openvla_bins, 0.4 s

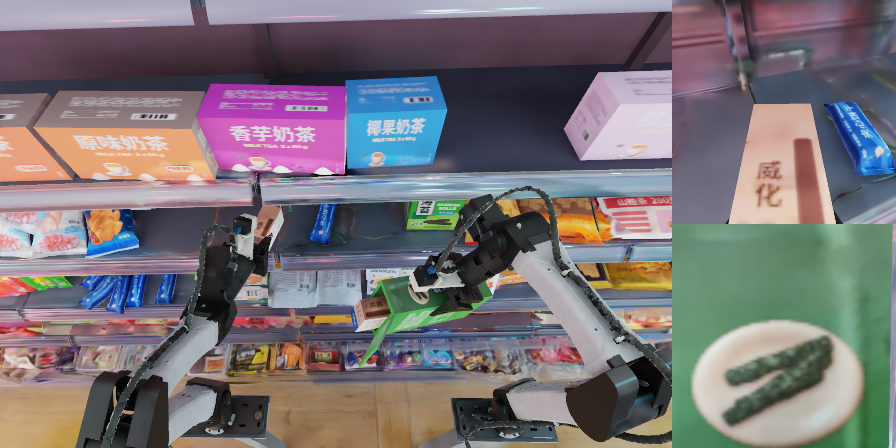R 186 143 758, -58 55 60, -25 -82 51, 70. L -174 26 889, 31 -64 70, 95 27 -18, 36. Camera 837, -2 -57 -82

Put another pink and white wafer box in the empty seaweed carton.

128 128 128 128 128 128 188 154 172 71 122 155 186 95
